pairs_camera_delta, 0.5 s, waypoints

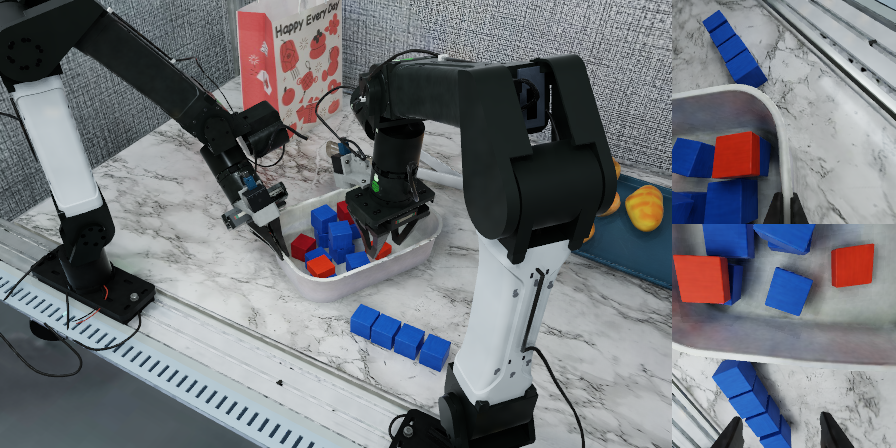R 66 24 815, -5 73 68, 82 -36 44, 44. L -81 42 878, 52 85 -4, -84 50 -20, 6. Camera 658, 0 -77 -64

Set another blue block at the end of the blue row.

R: position x=-28 y=-28 z=+49 rotation rx=-0.1 ry=+14.4 rz=+11.7 grip=-1 | L: rotation rx=-0.1 ry=+0.0 rz=+0.0 grip=-5
